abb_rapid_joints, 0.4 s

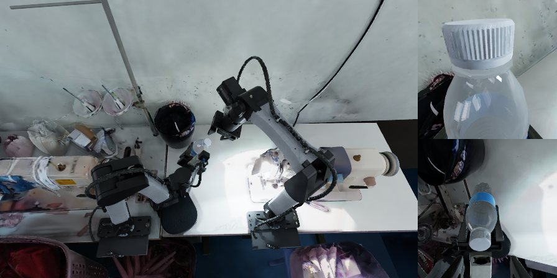R joints 32 88 95 -77 -17 51, 248 -73 258, 12 43 -90, -25 -86 -44, 48. L joints -67 101 24 74 -48 28, 259 -5 146, 95 -32 -4, -30 -81 -51, 59. Camera -192 -27 924, 54 -3 -84, -5 -100 0
T_ROB_R: MoveAbsJ [32.1,87.5,94.9,-77.4,-17.4,51.1], vmax, fine, tool0;
T_ROB_R: g_MoveTo 47.8;
T_ROB_L: MoveAbsJ [-67.2,101.4,24.0,73.8,-48.3,27.8], vmax, fine, tool0;
T_ROB_L: g_MoveTo 59.4;

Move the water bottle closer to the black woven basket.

T_ROB_R: MoveAbsJ [13.9,79.8,95.7,-93.5,-22.8,30.8], vmax, fine, tool0;
T_ROB_R: g_MoveTo 48.1;
T_ROB_L: MoveAbsJ [-63.7,112.4,41.1,66.7,-55.7,15.0], vmax, fine, tool0;
T_ROB_L: g_MoveTo 48.2;
